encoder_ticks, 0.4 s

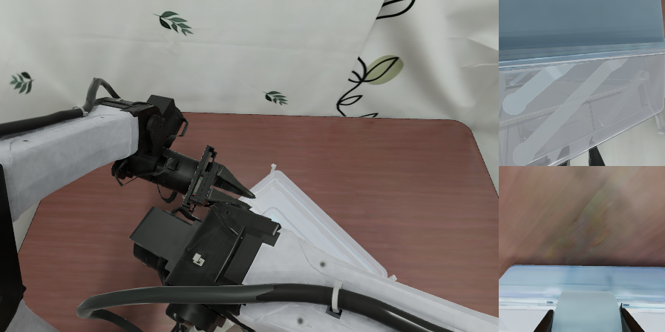R joints 64 93 71 -72 6 -69, 132 1 99, 7 -11 -99, 72 69 -2, 47. L joints -11 105 65 -58 72 -74, 261 17 134, -22 -92 -32, 95 -27 13, 13. Camera 74 3 573, 49 2 -87, 4 -100 0
2782,3109,2854,1230,2122,1265,47,1923,3240,2791,1383,2864,1203,13

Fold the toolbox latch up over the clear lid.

2778,3105,2862,1225,2137,1268,45,1919,3249,2786,1395,2817,1205,12
